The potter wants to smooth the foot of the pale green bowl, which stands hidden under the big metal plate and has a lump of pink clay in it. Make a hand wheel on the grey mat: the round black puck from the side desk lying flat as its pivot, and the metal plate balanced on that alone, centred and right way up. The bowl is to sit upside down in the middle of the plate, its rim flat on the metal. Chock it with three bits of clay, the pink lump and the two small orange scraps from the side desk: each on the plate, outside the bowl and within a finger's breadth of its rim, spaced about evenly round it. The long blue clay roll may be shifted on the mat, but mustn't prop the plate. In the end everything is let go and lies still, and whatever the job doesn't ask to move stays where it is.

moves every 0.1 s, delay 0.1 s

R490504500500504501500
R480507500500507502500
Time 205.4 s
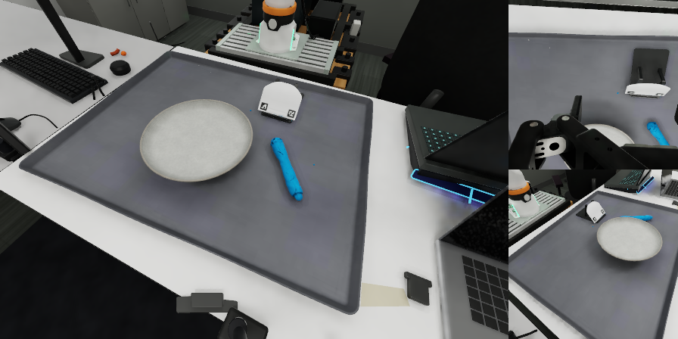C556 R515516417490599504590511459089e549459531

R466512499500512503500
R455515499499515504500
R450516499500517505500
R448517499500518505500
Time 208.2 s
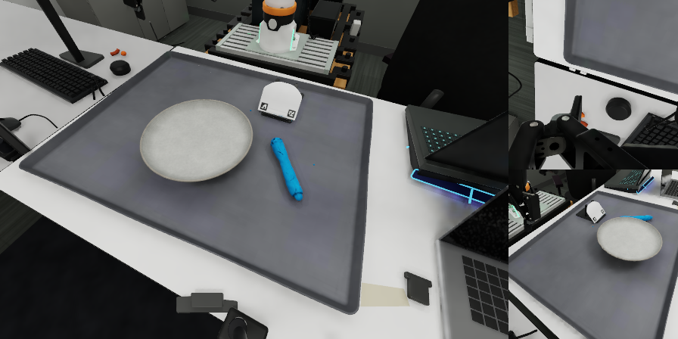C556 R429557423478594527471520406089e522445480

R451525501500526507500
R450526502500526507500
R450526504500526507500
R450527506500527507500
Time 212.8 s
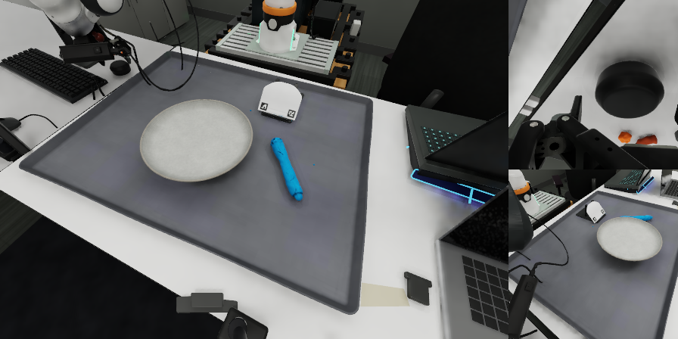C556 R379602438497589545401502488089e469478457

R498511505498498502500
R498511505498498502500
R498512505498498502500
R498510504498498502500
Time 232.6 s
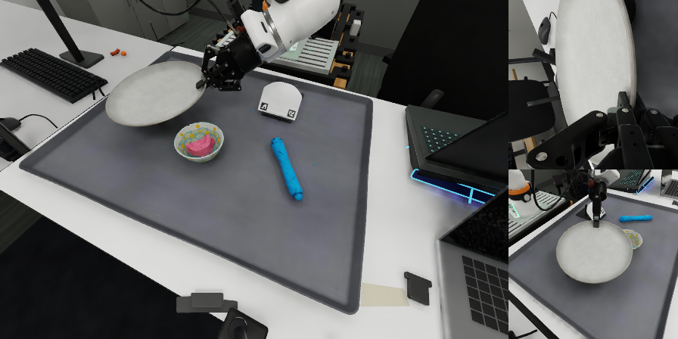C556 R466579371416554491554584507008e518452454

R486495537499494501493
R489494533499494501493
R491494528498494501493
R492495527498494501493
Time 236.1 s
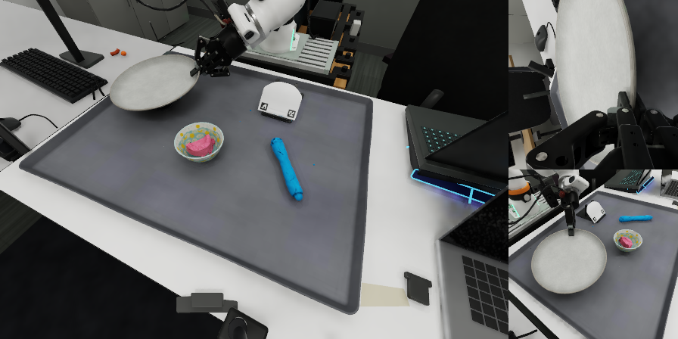C556 R458587393418554481553584513008e518448463

R495516499
R495514499
R496511499
R496509499
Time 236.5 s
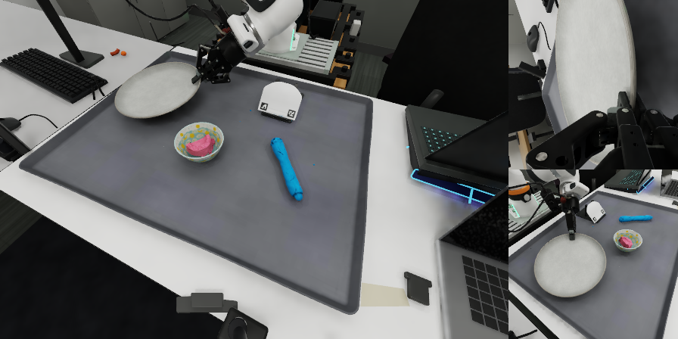C556 R458591393419555481554583513008e515450459

R496508500
R497508500
R498509501
R499508501
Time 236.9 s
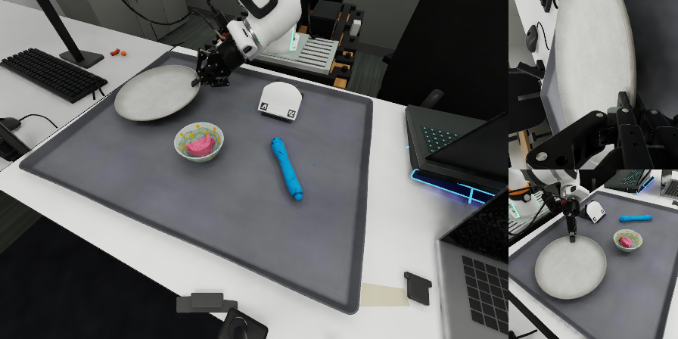C556 R457593393418554481553584512008e514451457

R500507501
R501507502
R502506502
R502506503
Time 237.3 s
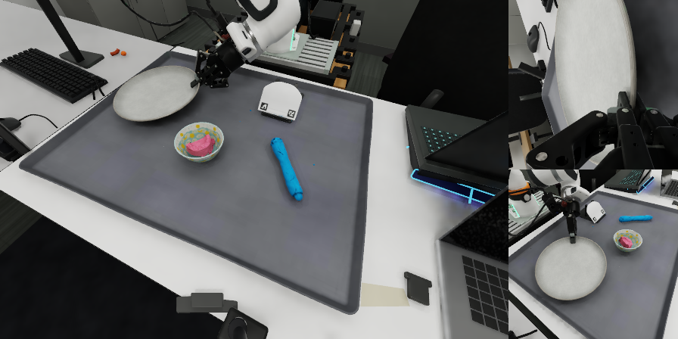C556 R456594392418553481552585512008e513452456

R503506502
R503505502
R504505502
R504504502500501499517
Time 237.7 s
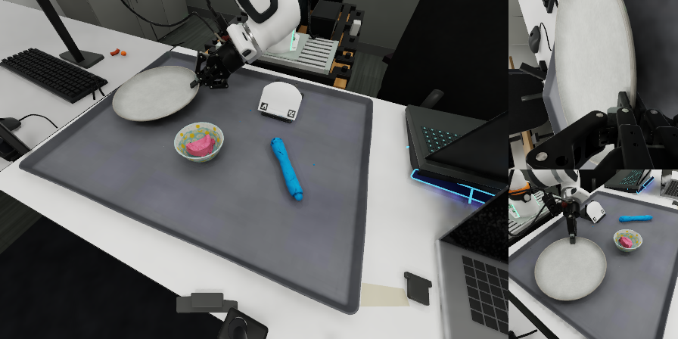C556 R456594392417552481551585512008e513453455

R504504502500501499517
R504503502500500498516
R502499501500500499507
R500495499
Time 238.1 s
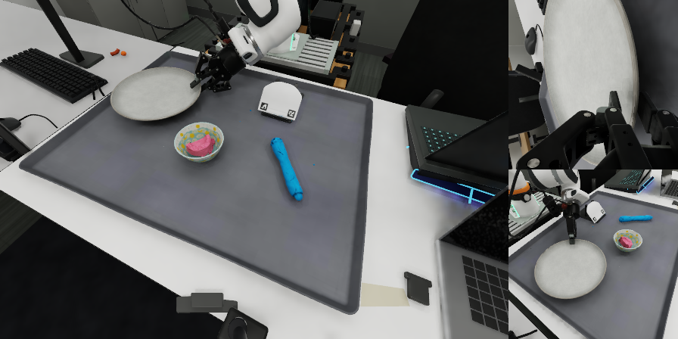C556 R457597393417553482552585512025e512453453

R500494498
R500494498
R500494498
R500494499
R500496500
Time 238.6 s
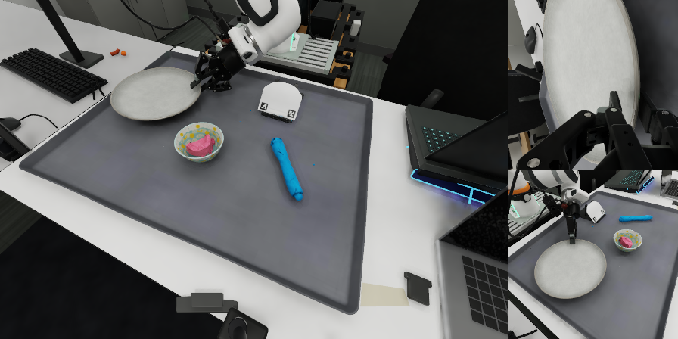C556 R457596393417553481552585511024e512453454

R500498501
R500499503
R500500503
R500501503
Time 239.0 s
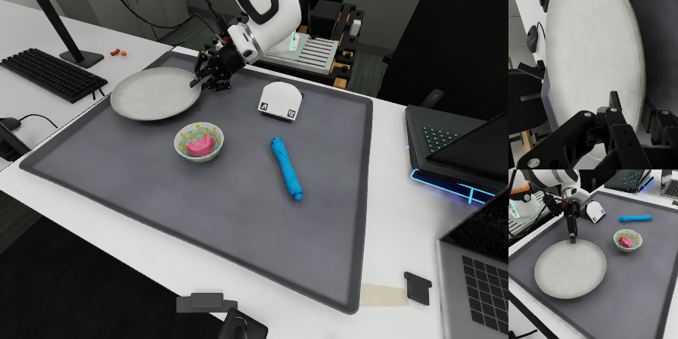C556 R457595392417553481552585511024e513453454

R500500503
R500500502
hold
hold
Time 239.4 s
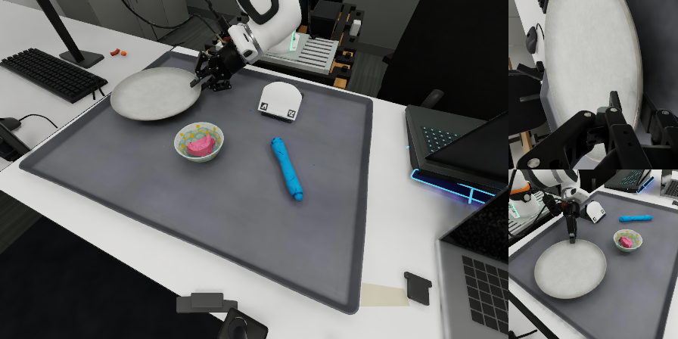C556 R457595393417553481552585511024e513453454

hold
hold
hold
hold
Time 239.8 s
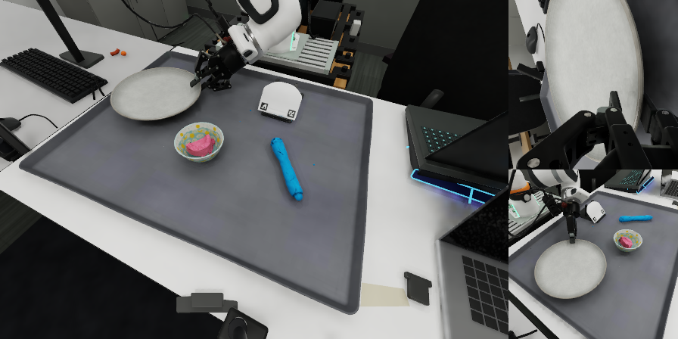C556 R457595393417553482552585512024e513453455

R508495502
R517489504
R527481504499501499531
R533474503498502498531
R528469497496508493528
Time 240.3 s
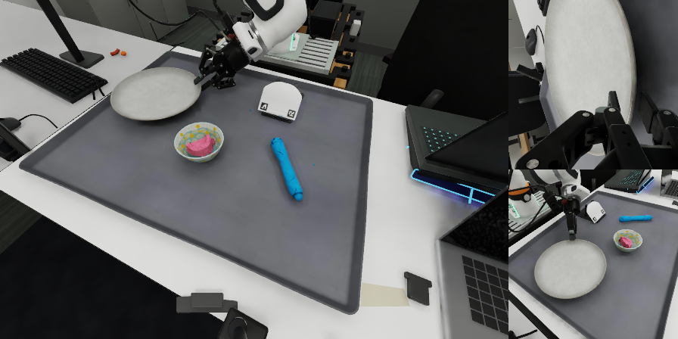C556 R461593394418554483553584511032e516451457

R520467491494512489519
R511469483493516486510
R506471477492517485500
R502477472492518484500
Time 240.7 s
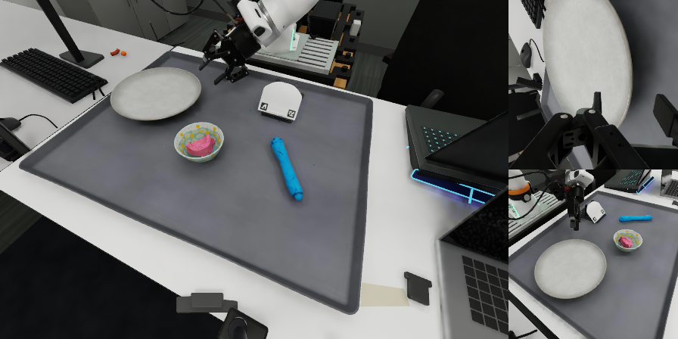C556 R469584392423563491563577499055e522447466

R500483470493519483500
R497489469493519483500
R495493467493519483500
R494496465493519483500
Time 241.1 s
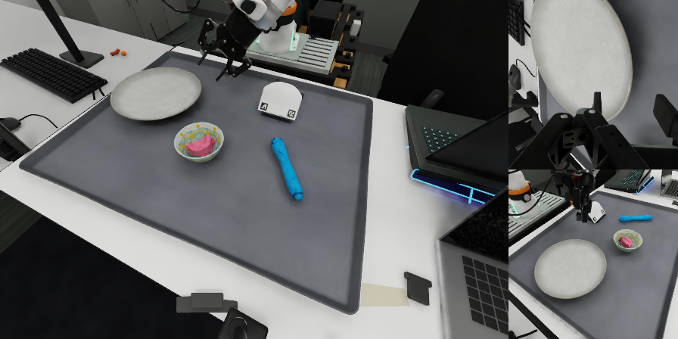C556 R472576382436577500574563477055e523446469

R493500463494520482500
R493505460494520482500
R492509458495520482500
R491513456495520482500
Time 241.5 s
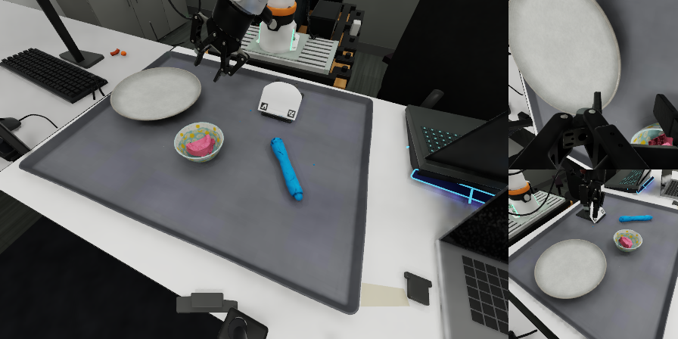C556 R472573374449586503578547459055e521447467

R490516456496520482500
R490518455496520483500
R490520455497521483500
R491522455497521482500
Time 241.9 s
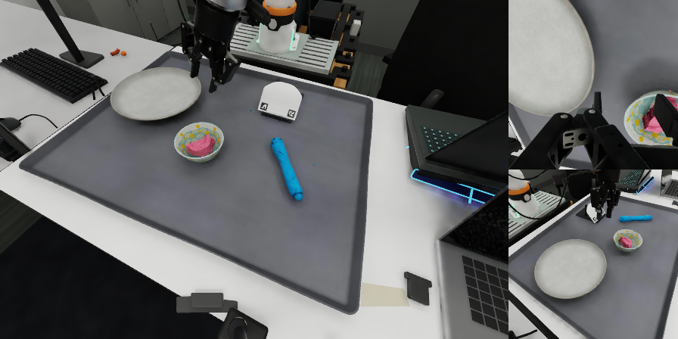C556 R472573361467594503575528440055e516450460

R491523456498520482500
R492521468501515487500
R493522472502513489500
R496523475502512489500
